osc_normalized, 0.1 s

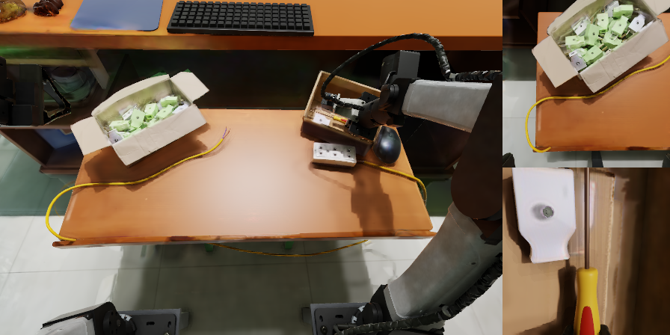R 465 -288 40, 48 7 -88, 82 -38 42, 16. L 275 274 324, 50 0 -87, -1 -100 0, 93. Camera 53 0 572, 47 -3 -88, -3 -100 2

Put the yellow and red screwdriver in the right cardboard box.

[0.001, 0.000, -0.007, 0.000, 0.000, 0.000, 1.00, 0.000, 0.000, 0.000, 0.000, 0.000, 0.000, -1.00]
